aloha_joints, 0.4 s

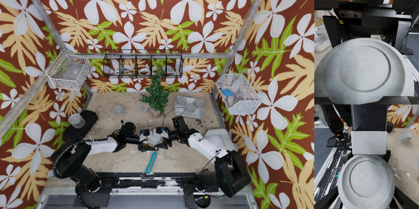R joints 26 76 42 -17 -51 -44, 218 -50 152, 1 87 -49, 100 -1 0, 76. L joints -39 92 36 26 45 21, 218 -32 120, 1 -93 -36, -100 -2 1, 75. Camera -119 -57 906, 63 0 -78, -1 -100 0
[-0.681, 1.605, 0.629, 0.450, 0.785, 0.368, 0.82, 0.450, 1.324, 0.737, -0.298, -0.888, -0.766, 0.84]

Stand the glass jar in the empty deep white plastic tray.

[-0.675, 1.601, 0.626, 0.441, 0.800, 0.378, 1.00, 0.439, 1.312, 0.737, -0.332, -0.887, -0.771, 0.66]
